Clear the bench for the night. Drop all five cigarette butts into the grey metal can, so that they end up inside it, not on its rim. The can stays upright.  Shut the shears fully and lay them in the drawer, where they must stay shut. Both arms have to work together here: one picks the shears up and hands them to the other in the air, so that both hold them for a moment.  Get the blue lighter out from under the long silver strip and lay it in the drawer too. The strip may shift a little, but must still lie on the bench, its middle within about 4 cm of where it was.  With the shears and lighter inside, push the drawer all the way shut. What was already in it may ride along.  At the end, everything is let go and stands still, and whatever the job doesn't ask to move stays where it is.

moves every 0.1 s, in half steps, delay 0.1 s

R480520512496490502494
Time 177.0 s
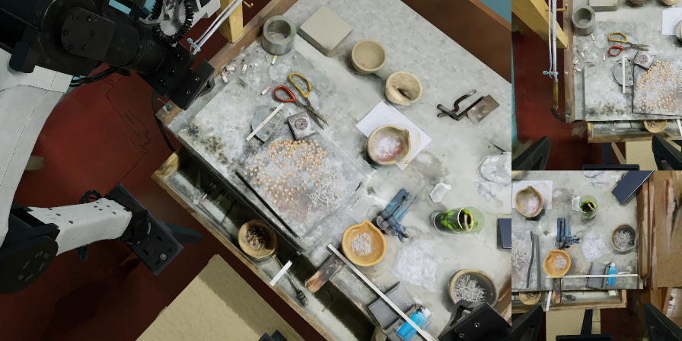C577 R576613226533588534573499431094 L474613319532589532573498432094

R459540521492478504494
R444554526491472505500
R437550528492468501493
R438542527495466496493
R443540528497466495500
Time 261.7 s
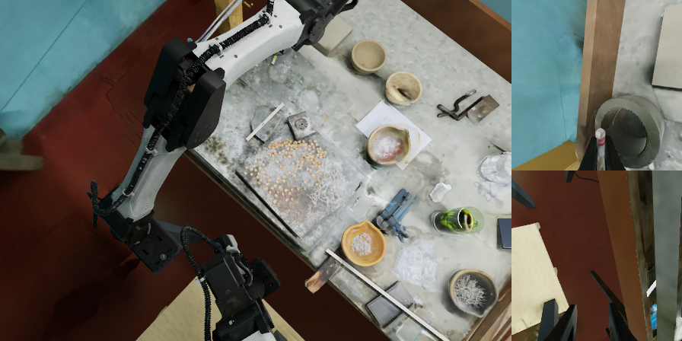C577 R504690241517592534577466554031 L514662380481572566568558456008

L501500498500500500520
L501502498500500500520
L501502498500500500513
hold
hold
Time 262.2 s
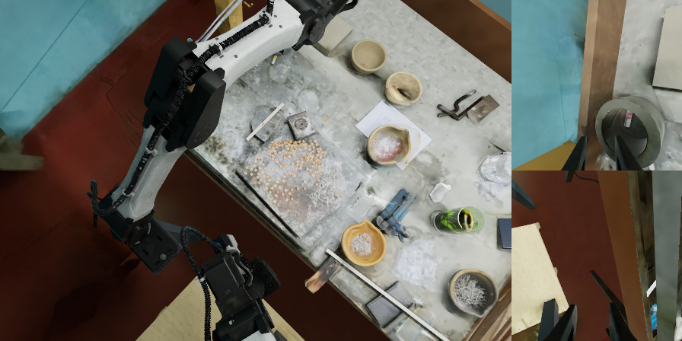C577 R504690241517592534577466554031 L514662380481572566568558456027

hold
L516478469501504490500
L530452442501508480500
L518462416496508471500
L506454409496506458500
L495452431498502456500
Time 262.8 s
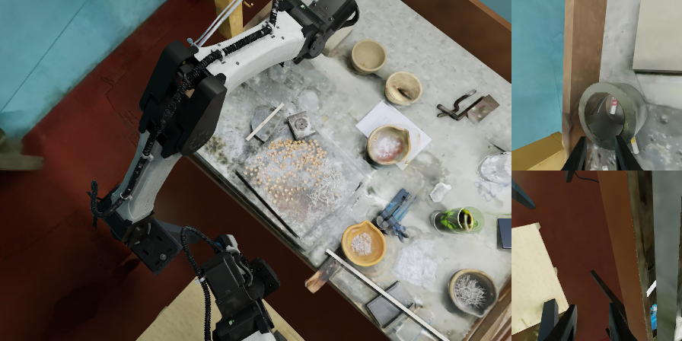C577 R504690241517592534577466554031 L514665369485576564568555451027

L490476450496498455500
L487508460492498457500
L478528458488498461500
L468530470485494462500
L462516486485490459500
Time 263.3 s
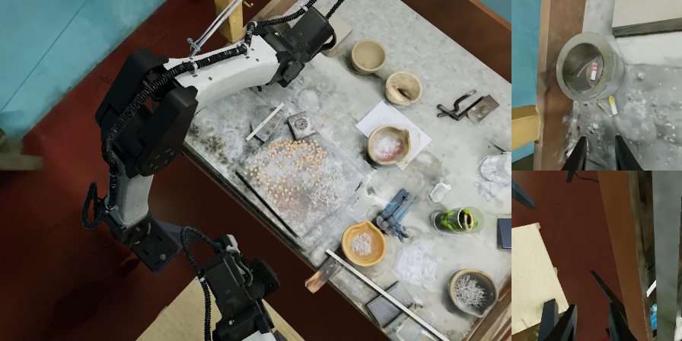C577 R504690241517592534577466554031 L509671359495581559575542449027

L464506493487490460500
L480490496491492467500
L486484498493494471500
L487482502493494474500
L477484502491492477500
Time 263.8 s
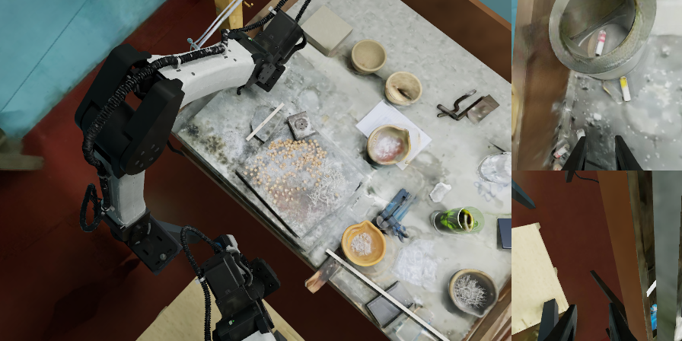C577 R504690241517592534577466554031 L501678358501586552583528452027

L473484504491490479500
L483480499494494482500
L488482495493496484500
L490482494494496485500
L487482494494496485500
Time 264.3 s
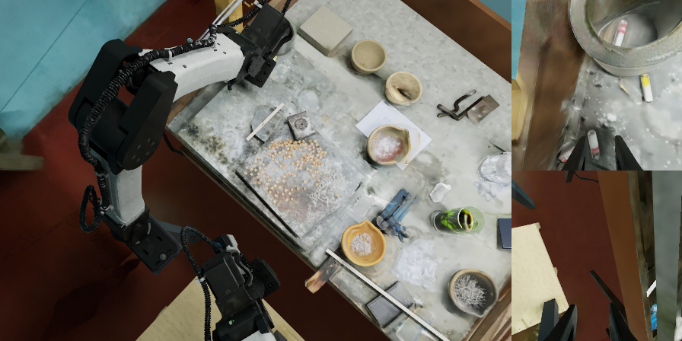C577 R504690241517592534577466554031 L497680360502588548586522455027

L487482494496496486500
L488484493495496488500
L490482494496496486500
L494480492496498486500
L496480492498498487500
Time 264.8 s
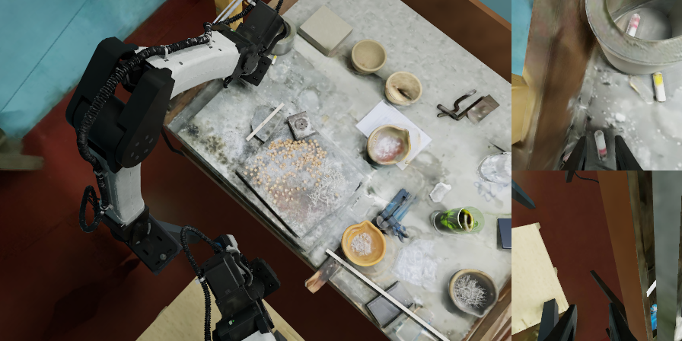C577 R504690241517592534577466554031 L495681361503589546588520456027

L498478490498498487500
L499478492498500487500
L499478492498500487500
L499478492499500489500
L499478492498500490500
L499478492498500490500
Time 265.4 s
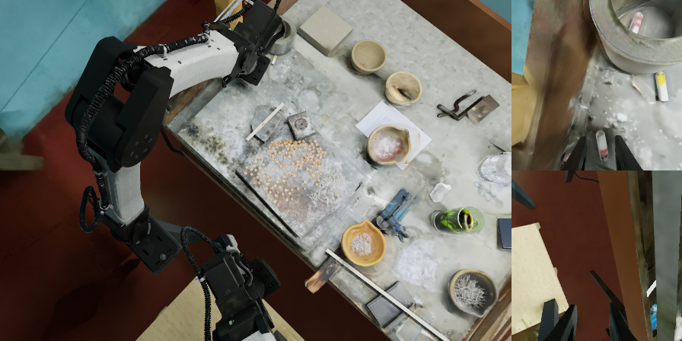C577 R504690241517592534577466554031 L495681361503589546588519456027

L499478492498500490500
L499478492498500490500
L499478492498500490500
L498478493499498492500
L495482493500498494500
L495490493
L496502492
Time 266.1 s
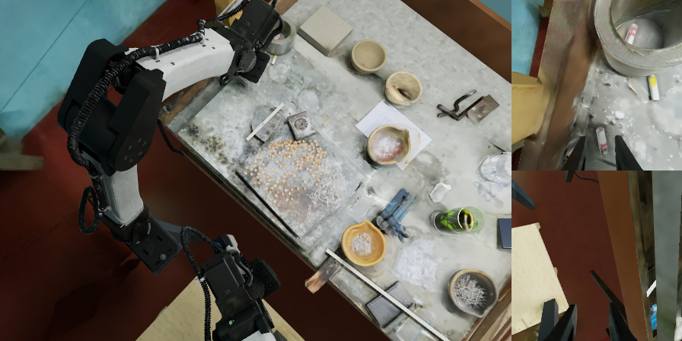C577 R504690241517592534577466554031 L495678361507588547589516457027

L496504492
L496504492
L496504492
L496504492
L496504492
L496504492
L496504492
L496504492
L497502495
hold
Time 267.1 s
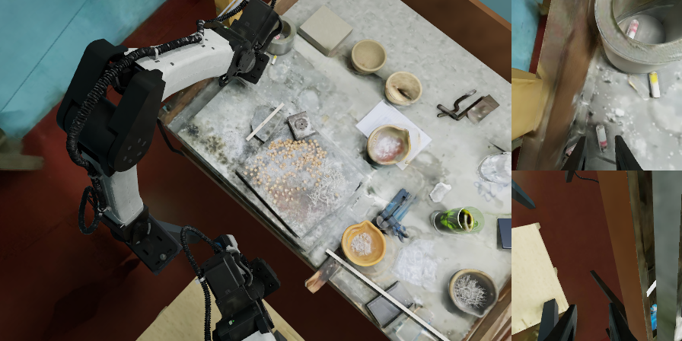C577 R504690241517592534577466554031 L494679360506589545589516457027

hold
hold
hold
hold
hold
hold
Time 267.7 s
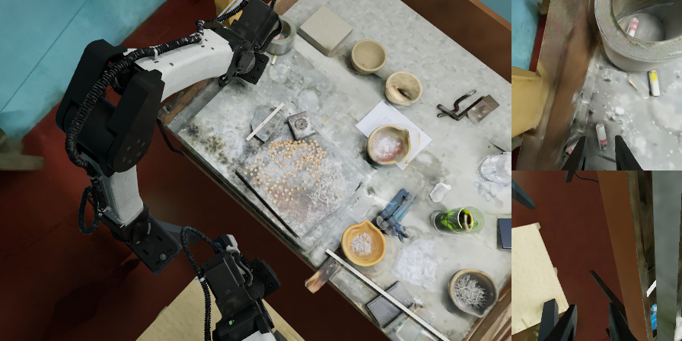C577 R504690241517592534577466554031 L494678360506589545589515457027

L497506500
L497510500499500502500
L496516502496498502500
L496514505
L496520505
L497524503495500503500
L499528502495500503500
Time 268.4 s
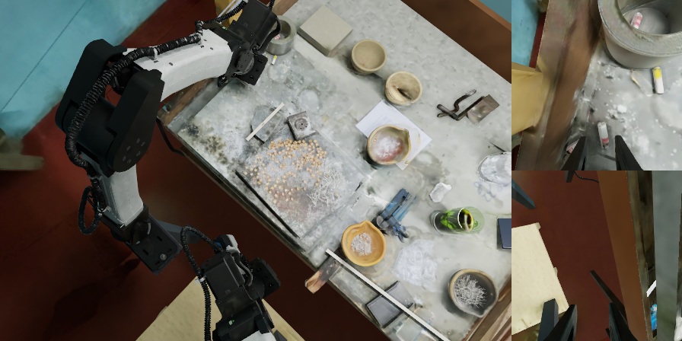C577 R504690241517592534577466554031 L494679359506589544589515457027

L498534499493500505500
L496540499492500506500
L496542499492500506500
L495548496491500508500
L495554496491500508500
L495556496488500508500
L494558495488500508500
L494556495488500508500
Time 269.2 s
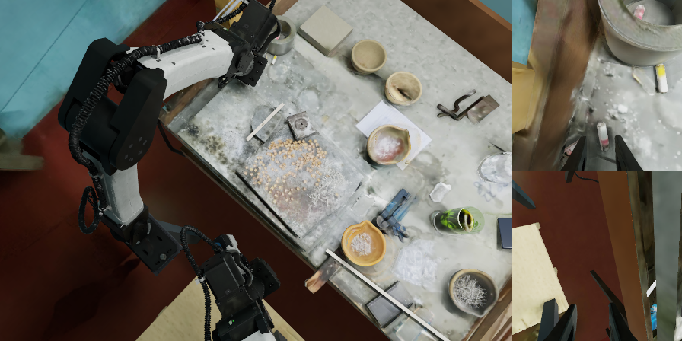C577 R504690241517592534577466554031 L493682359505590543589516457027

L494552495491500508500
L494550495491500508500
L494552495491500508500
L500500500500500500500
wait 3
L500502500500500500495
L500502500500500500495
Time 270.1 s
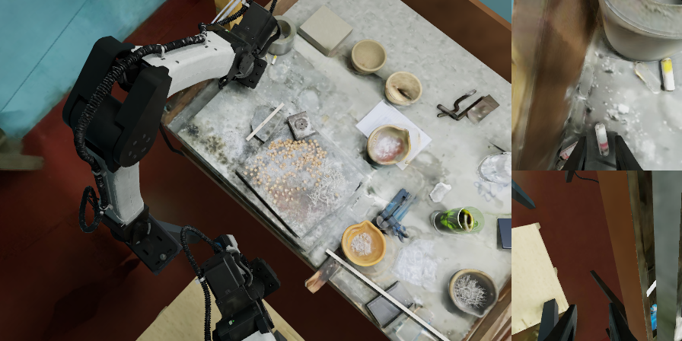C577 R504690241517592534577466554031 L493683358504591542589516457025

L500502500500500500493
L500502500500500500493
L500502500500500500493
L500502500500500500493
L502500501500500500494
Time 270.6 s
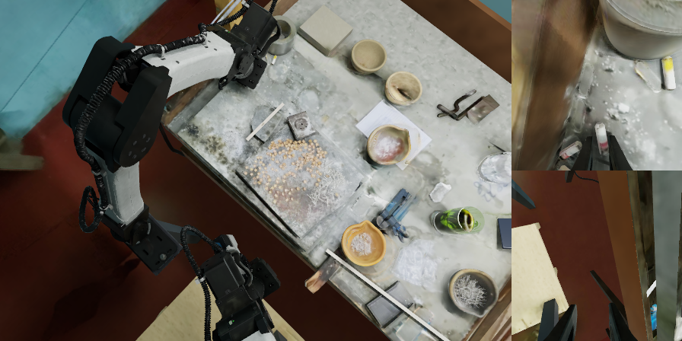C577 R504690241517592534577466554031 L493683358504591541589516457014

L502500501500500500495
L502500501500500500495
L502500501500500500495
hold
hold
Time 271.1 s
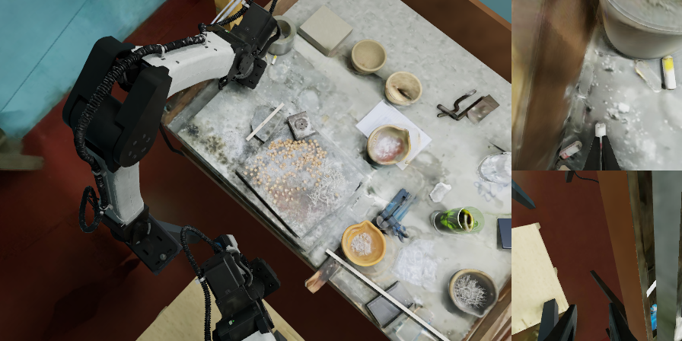C577 R504690241517592534577466554031 L493683358504591541589516457002

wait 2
L513476503509500502506
L524454502516500503500
L549436504524498512500
L573420509531498519500
L585408527536496520500
L573412541533492520500
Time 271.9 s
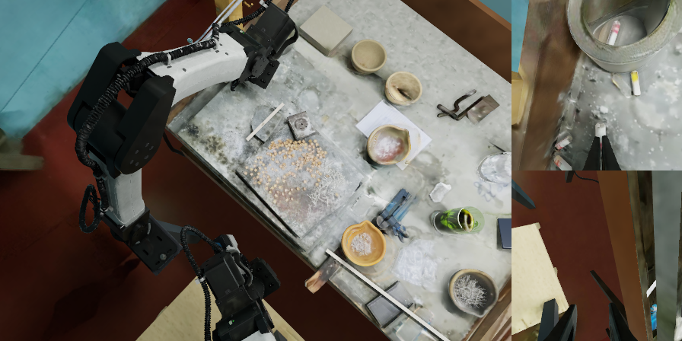C577 R504690241517592534577466554031 L502675358502587549587522457003

L542448559526486522500
L518482562519482524500
L506502558515484523500
L499510536509488521500
L500508534510490513500
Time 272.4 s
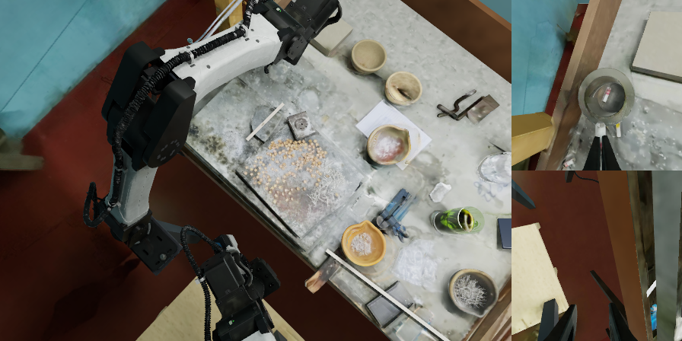C577 R504690241517592534577466554031 L512662368495578562588533466003

L502508535511492512500
L505510541512492507500
L505512538511492509500
L506512534509492508500
L506510534510494506500
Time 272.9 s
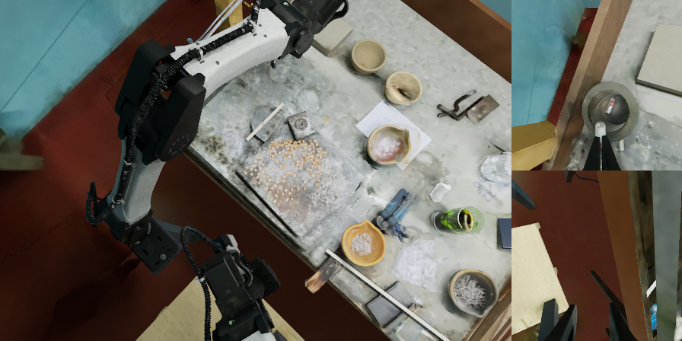C577 R504690241517592534577466554031 L514661373492575565588536469003

L501510533510494506500
L500512531509492508500
L500512531510494506500
L500512531509494505500
L497512529509494505500
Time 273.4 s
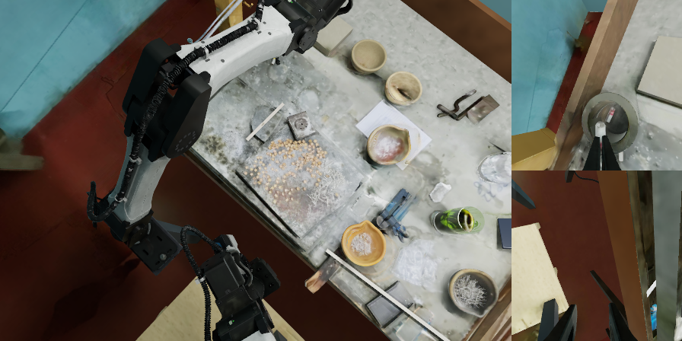C577 R504690241517592534577466554031 L515661375492574567589536471003

L498512527508494506500
L498512527509494505500
L501512524509494505500
L498512521508494506500
L498512521506494505500
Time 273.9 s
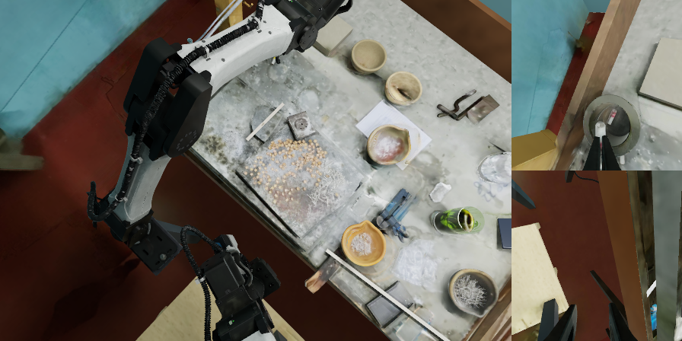C577 R504690241517592534577466554031 L515661376491573568589537472003

L499512523506496505500
L499514520506496505500
L497516519506496505500
L497514519506496505500
L497516519506496505500
L497514519506496505500
L497514519506496505500
L497516519506496505500
L497516519506496505500
L497516519506496505500
L497516519506496505500
L497516519506496505500
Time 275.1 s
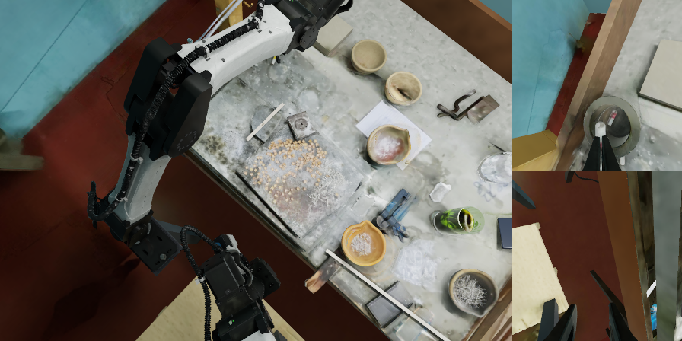C577 R504690241517592534577466554031 L515661376491573568589537472003

L499514517506496505500
L500506516505496504500
L501496511
L504488508
L500488506
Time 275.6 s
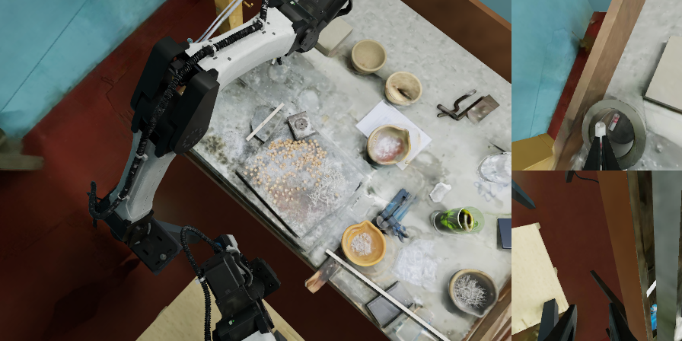C577 R504690241517592534577466554031 L515664378488572569588540474003

L502490504
L502490504
L502490504
L502490504501500498526
L502490504501500498526
L502492504501500498516
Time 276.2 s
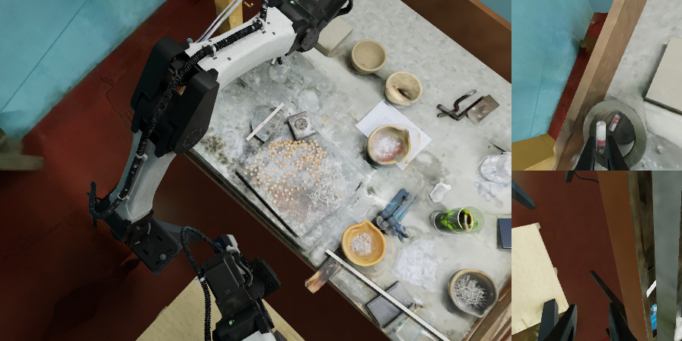C577 R504690241517592534577466554031 L515663378488571569588540475028

L500496503
L502496501
L502496501
L509482476501500493500
L518468450500500484500
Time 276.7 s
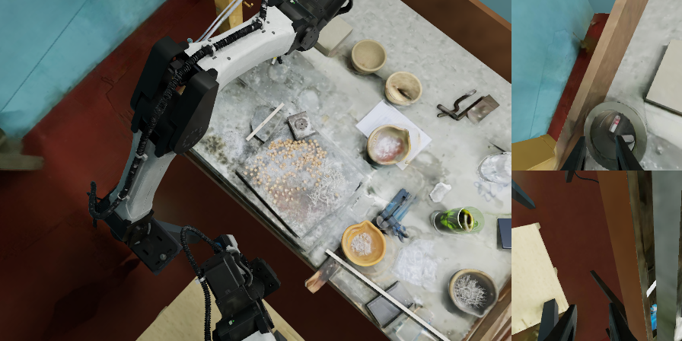C577 R504690241517592534577466554031 L515663378488571569588539475028

L522462437501500480500
L516472419495496475500
L518482410493492468500
L514494418492492469500
L506526440487490468500
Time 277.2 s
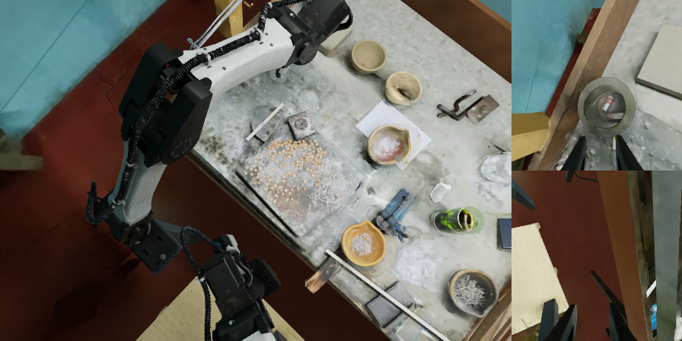C577 R504690241517592534577466554031 L514664367490575566592532479028

L504540461486490467500
L502544476486490467500
L508524481490494471500
L504512498493496471500
L503510505495496472500
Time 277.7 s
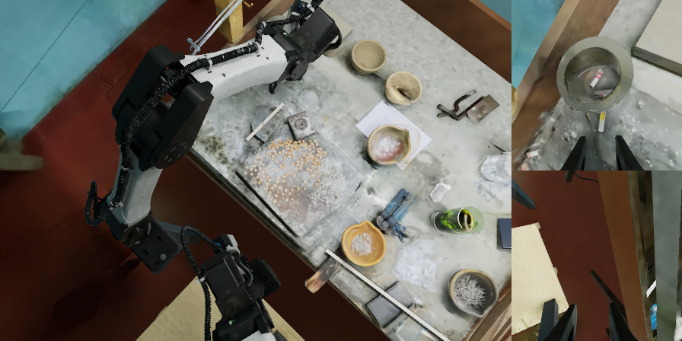C577 R504690241517592534577466554031 L513674363495580560597519482028

L501510508495498475500
L504506508497500476500
L507504501495502481500
L507506498494502482500
L507508498494502482500
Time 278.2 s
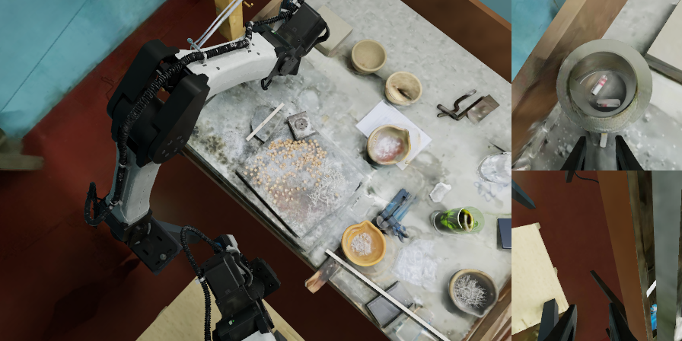C577 R504690241517592534577466554031 L512677366500581559598511485028

L505512497493502484500
L502514494493502486500
L504512493495502488500
L506512490493502489500
L505510488495502491500
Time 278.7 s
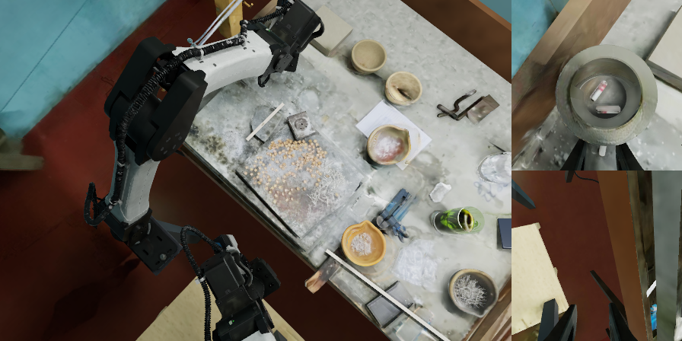C577 R504690241517592534577466554031 L512678368505581559599505486028

L505508488495502493500
L503508490495502493500
L503506490495502493500
L503506490495502493500
L503506490497502495500
L503506490497502495500
L503506490497502495500
L503506490497502495500
L503506490497502495500
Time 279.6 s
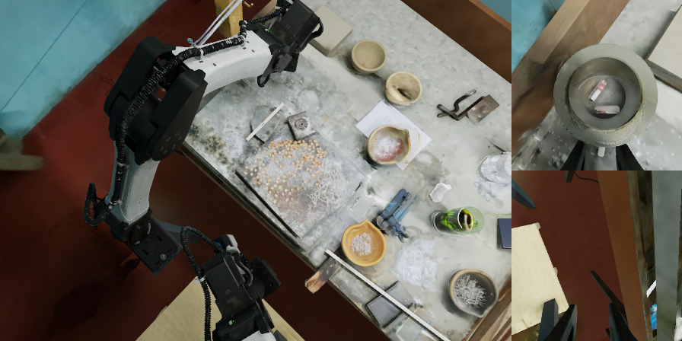C577 R504690241517592534577466554031 L512678368506581558599504486028

L503504490495502496500
L502500491
L501496496
L501496496
L500494497
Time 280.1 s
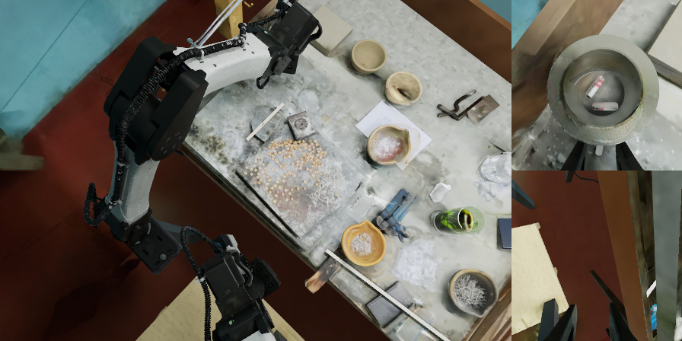C577 R504690241517592534577466554031 L513680367507582557599502485028

L500494497
L500494497
L500494497
L500494497
L500494497
L498494499
L498494499
L498494499
L498494499
L500500497
L500506497
L501512496499500502500
L501518496497502503500
L503518497
L501522496
L500528494496502505500
L500532494495502506500
L500538494495502506500
L498544493492502506500
L498546493492502506500
L496550492491502508500
L496552492492500509500
L496550492492500509500
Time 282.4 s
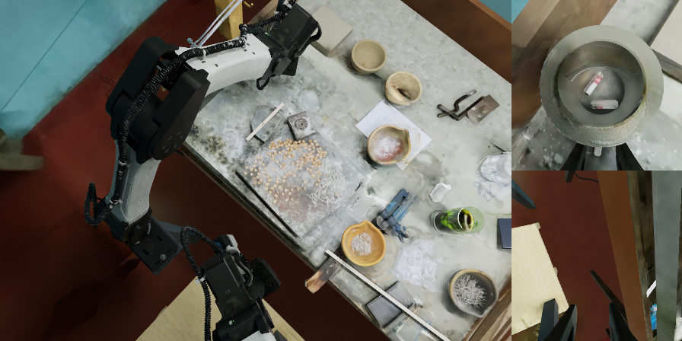C577 R504690241517592534577466554031 L513682366507583555599502485028

L496550492492500509500
L495550491492500509500
L496546492494500508500
L500500500500500500500
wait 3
L500502500500500500495
L500502500500500500495
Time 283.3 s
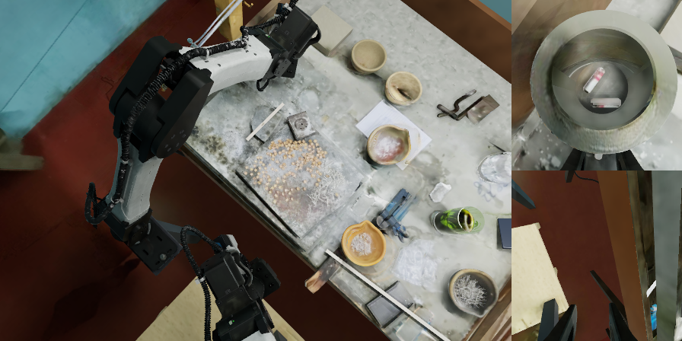C577 R504690241517592534577466554031 L512684366506584554599502485026

L500502500500500500493
L500502500500500500493
L500502500500500500493
L500502500500500500493
L500502500500500500494
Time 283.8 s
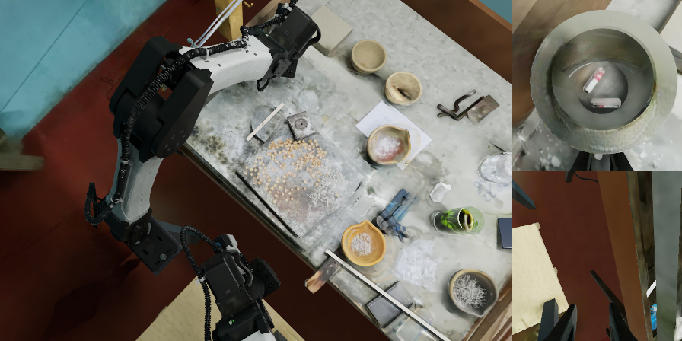C577 R504690241517592534577466554031 L512684366506584554599502485015

L500502500500500500495
L500502500500500500495
L500502500500500500495
L500502500500500500495
L500502500500500500495
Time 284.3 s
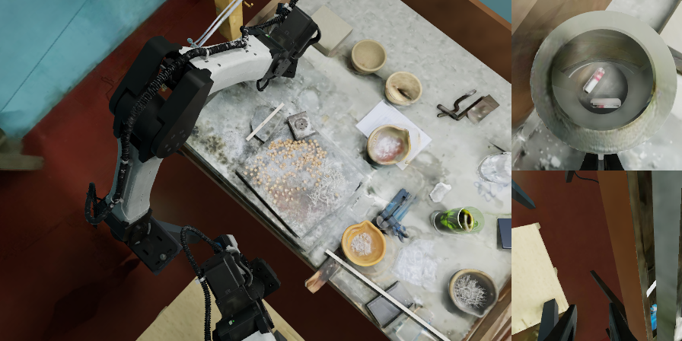C577 R504690241517592534577466554031 L512683366506584554599502485006

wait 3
L508464491506500500506
L518426481510500498500
L523400475514498509500
L523378472518496523506
L516390509520492530500
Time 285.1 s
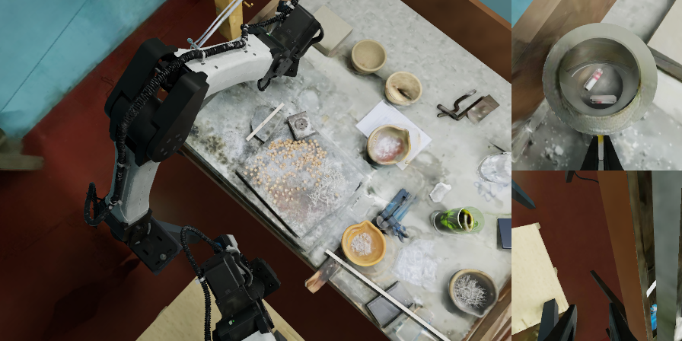C577 R504690241517592534577466554031 L514678364506583556599503485005

L501412540520488532500
L479446559516486534500
L468494541506488534500
L461520530502490535500
L466516529503492531500
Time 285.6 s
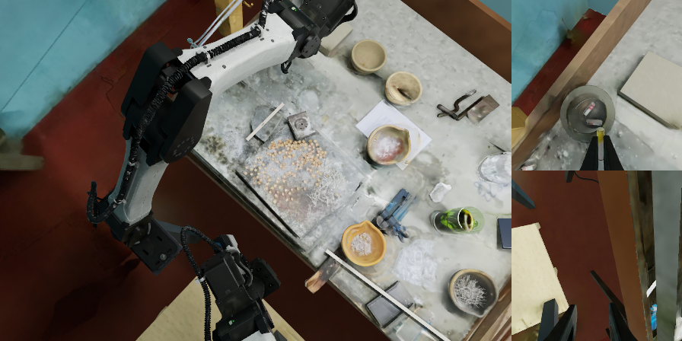C577 R504690241517592534577466554031 L518663371495576565599514491006

L478500536507492526500
L482492537509494523500
L481494529508494522500
L481500523505496522500
L482502521503496521500
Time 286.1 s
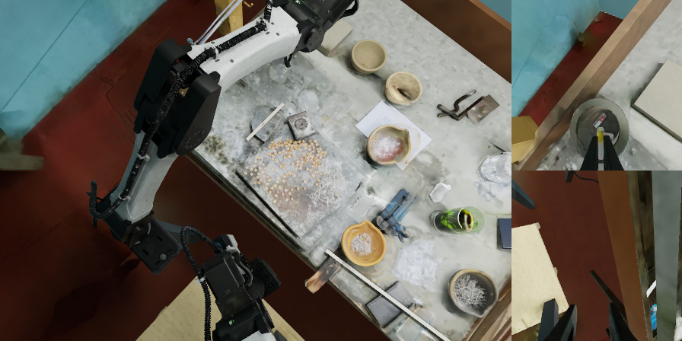C577 R504690241517592534577466554031 L517662377488572568598520496006

L484502523505496519500
L485502518503496518500
L484502516503498518500
L486502514503498518500
L485504511501498517500
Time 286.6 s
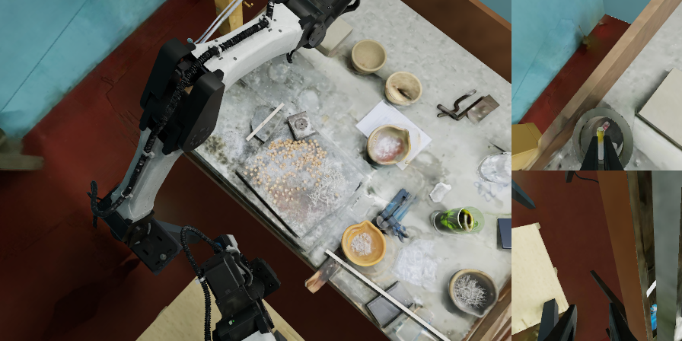C577 R504690241517592534577466554031 L517662379485570569597523497006

L487504510501498517500
L488506508500498516500
L486506507500498516500
L488504505500498516500
L486504504500498516500
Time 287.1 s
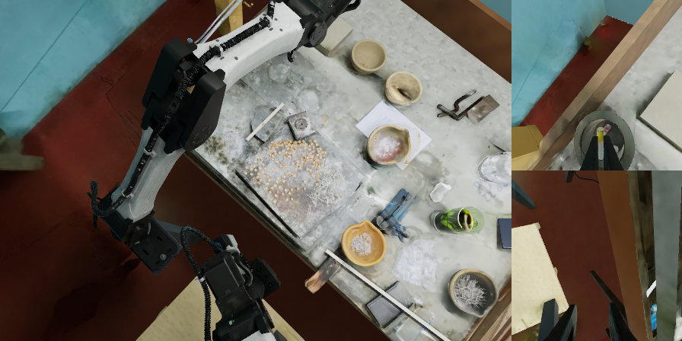C577 R504690241517592534577466554031 L516662380484570570597524498006

L488504505501498514500
L488506505500500513500
L488506505500500513500
L488506505500500513500
L489506504500500513500
L491506505500500513500
L492506504501498511500
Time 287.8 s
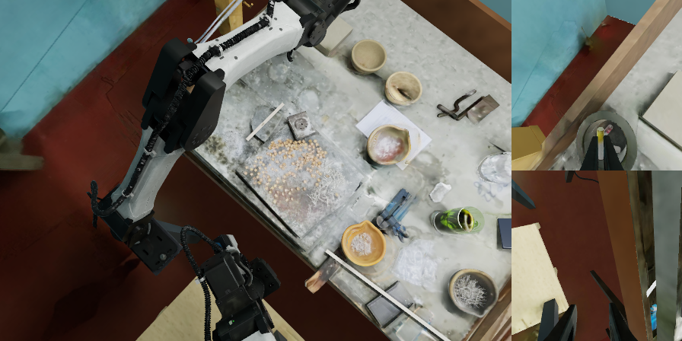C577 R504690241517592534577466554031 L516662380483570570597525498006

L492506504499498510500
L492504504499498510500
L493504502499498510500
L493502502499500510500
L493504502499500510500
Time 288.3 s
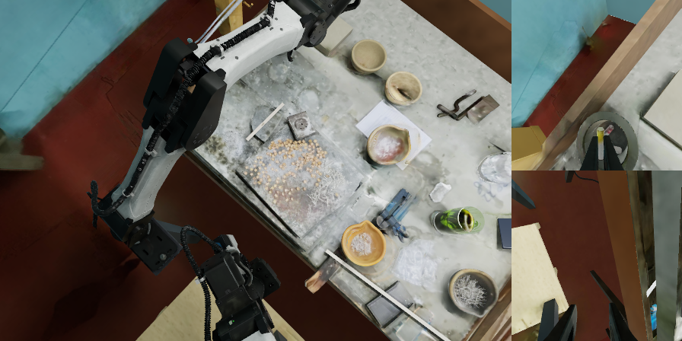C577 R504690241517592534577466554031 L516662380483570570597526498006

L493504502501500508500
L493504502501498508500
L493504502501498508500
L493504502501498508500
L493504502501500508500
L493504502501500508500
L493504502499500507500
L496506502499500507500
L496506502499500507500
L496504502499500507521
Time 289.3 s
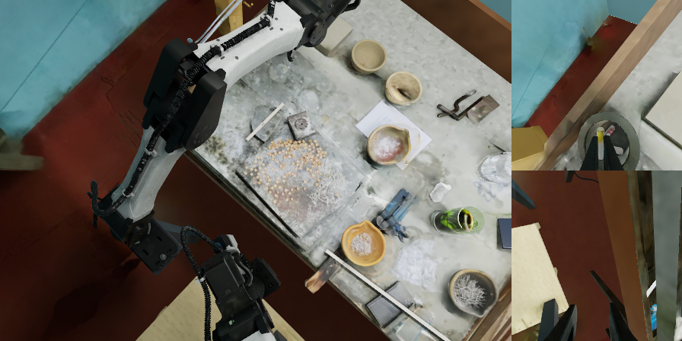C577 R504690241517592534577466554031 L516662381482569570596527498006

L496504502499498507521
L496502502500498506514
L496502502
L494502500
L494502500
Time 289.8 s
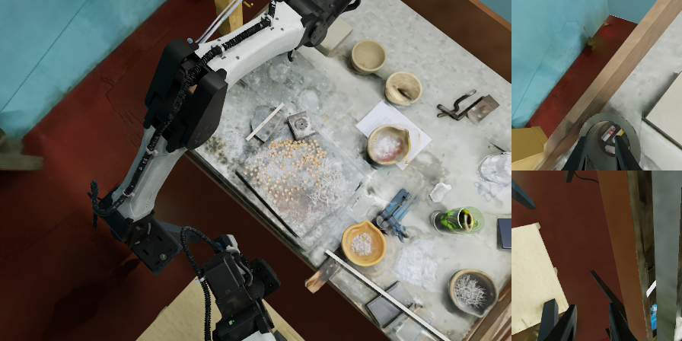C577 R504690241517592534577466554031 L516662381481569570596527498026

L496484468495512509500
L497464438490522512500
L483468415487530515500
L475454411488536511500
L485454427492532504500
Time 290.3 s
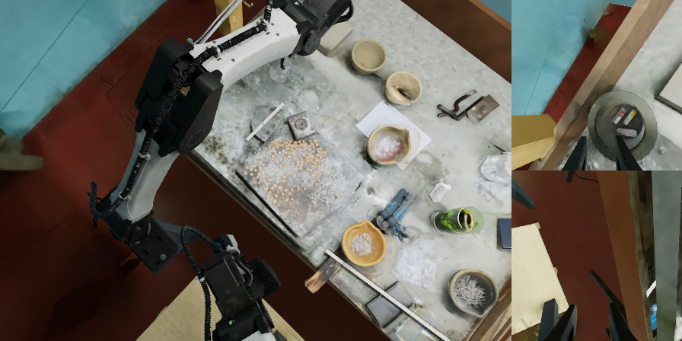C577 R504690241517592534577466554031 L510664373479573566593536490026

L484476447494528500495
L478504458494524500495
L471520460493522502500
L466520466492520501500
L462512476494518498500
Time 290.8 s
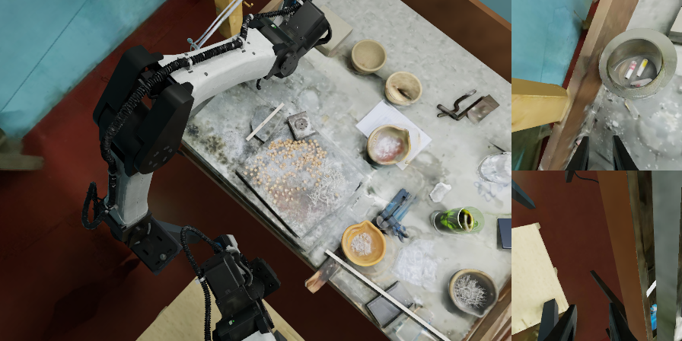C577 R504690241517592534577466554031 L502668361482577561587541474022

L463504485495516496500
L465506492493516499500
L475506495492518501500
L478508495489518501500
L480504493490516499500
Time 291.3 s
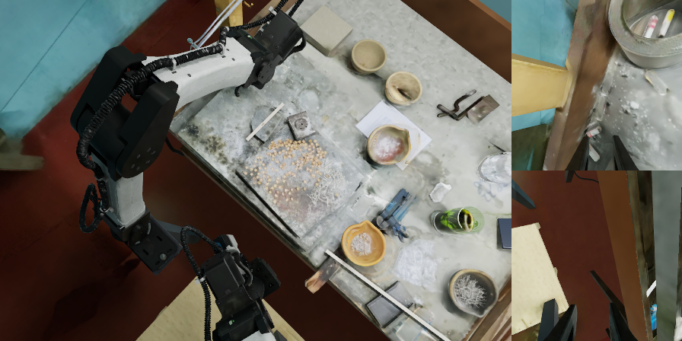C577 R504690241517592534577466554031 L491675358482581555582544463022

L491494495494514498500
L497492500494512498500
L503490505494512498500
L501492508493512499500
L501494511492510501500
